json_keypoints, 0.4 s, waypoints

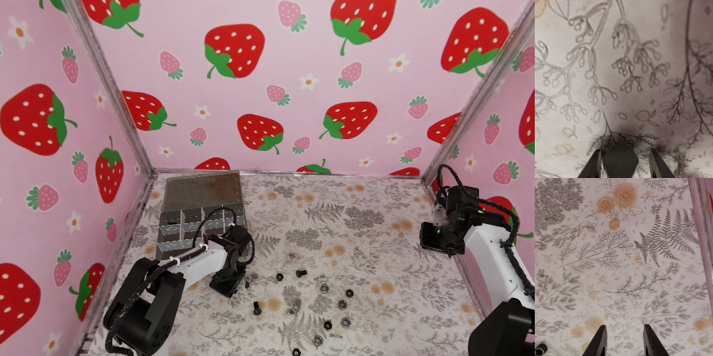R 357 -394 161, 32 -8 -95, -25 -97 0, 32. L 272 176 14, 0 -1 -100, 89 -46 1, 41. Camera -55 53 890, 67 2 -75, 3 -100 0
{"right": {"points": [319.2, -383.7, 274.1, 363.3, -368.8, 160.5, 350.6, -418.8, 160.8]}, "left": {"points": [271.4, 177.6, 133.9, 298.8, 162.6, 14.1, 245.0, 190.4, 13.6]}}

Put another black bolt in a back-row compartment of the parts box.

{"right": {"points": [319.2, -383.7, 274.2, 363.4, -368.9, 160.7, 350.7, -418.7, 160.9]}, "left": {"points": [270.4, 178.6, 137.7, 280.2, 172.3, 17.9, 262.4, 181.5, 17.6]}}
